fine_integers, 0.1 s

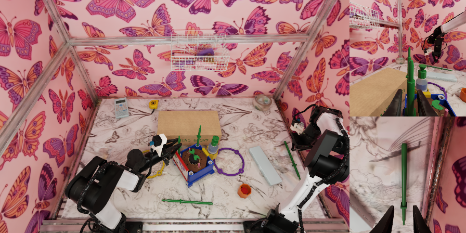R 330 -512 69, -1 0 -100, -4 -100 0, 28. L 290 58 199, 48 -86 15, -87 -49 0, 22. Camera -128 62 880, 64 1 -77, 0 -100 -1
32956,-51233,6896,31383,-627,-106,2794,29044,5775,19942,14324,-8377,16697,2187

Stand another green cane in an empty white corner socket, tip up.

33211,-51503,4256,31343,-627,20,2924,29057,5767,19944,14330,-8380,16727,2216
